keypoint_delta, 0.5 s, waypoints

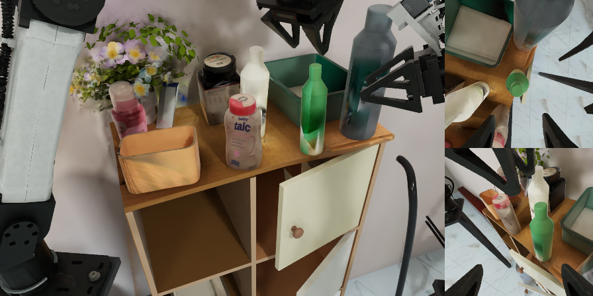R 211 262 488, -86 38 33, 42 19 89, 85. L 121 209 540, 32 92 21, 66 -5 -75, 51. Camera 428, -4 60 80, 100 6 0

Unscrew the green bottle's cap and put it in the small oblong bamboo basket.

R495504499501490493487491489 L503500501497499507502498500
